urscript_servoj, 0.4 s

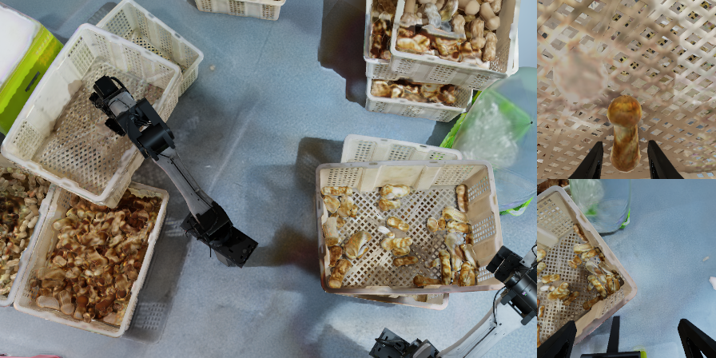R joints -13 77 98 -84 -5 -11, 279 -362 679, 46 -2 -89, -3 -100 1, 95. L joints 72 146 97 -30 -3 -18, 140 778 255, 0 19 -98, 100 0 0, 42. Camera -241 -17 2209, 24 16 -96, 56 -83 0
servoj([-0.2339, 1.3519, 1.7104, -1.4577, -0.0848, -0.1900]) # right
rq_move(0) # right
servoj([1.2624, 2.5556, 1.6934, -0.5315, -0.0563, -0.3108]) # left
rq_move(142) # left

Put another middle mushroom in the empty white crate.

servoj([1.2541, 2.4073, 1.6636, -0.6486, -0.0539, -0.3018]) # left
rq_move(143) # left
